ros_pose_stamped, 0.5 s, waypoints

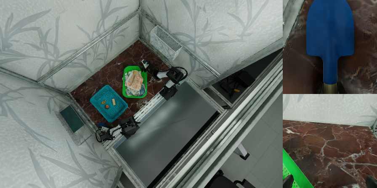R 388 -278 131, 95 -6 -32, -3 -100 9, 92. L 115 479 16, 40 18 -90, 42 -91 1, 18. Camera -67 167 1302, 17 -16 -97, -68 -73 0
right_pose: {position: {x: 0.3880, y: -0.2777, z: 0.1313}, orientation: {x: 0.812, y: 0.016, z: 0.582, w: 0.046}}
right_gripper: {position: 0.0918}
left_pose: {position: {x: 0.1154, y: 0.4786, z: 0.0156}, orientation: {x: -0.951, y: -0.211, z: -0.221, w: 0.045}}
left_gripper: {position: 0.0178}

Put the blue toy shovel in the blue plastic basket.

right_pose: {position: {x: 0.3880, y: -0.2777, z: 0.1313}, orientation: {x: 0.812, y: 0.015, z: 0.582, w: 0.046}}
left_pose: {position: {x: 0.1130, y: 0.4778, z: 0.0614}, orientation: {x: -0.953, y: -0.211, z: -0.213, w: 0.045}}
left_gripper: {position: 0.0000}
